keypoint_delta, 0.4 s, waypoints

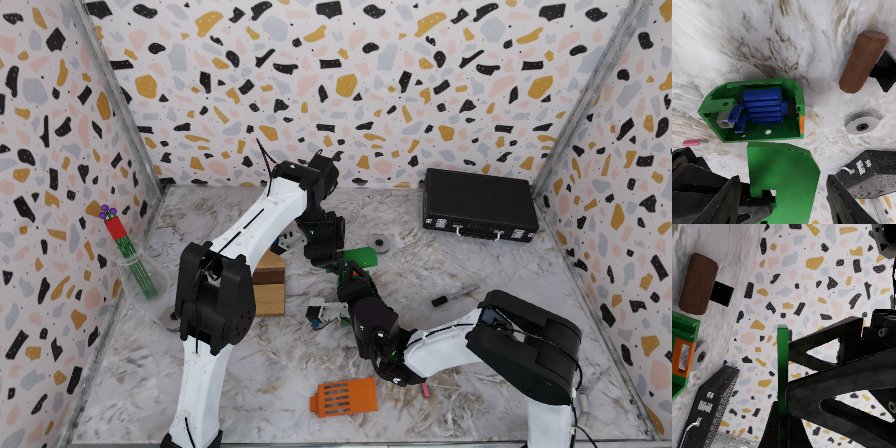R 53 698 489, -19 7 98, -37 -93 -1, 6. L 26 694 517, 36 93 1, 0 -1 100, 64. Camera 848, 2 75 66, 100 -3 0

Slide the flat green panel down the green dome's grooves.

R488399509493500498500509499 L474442507507491517503503509
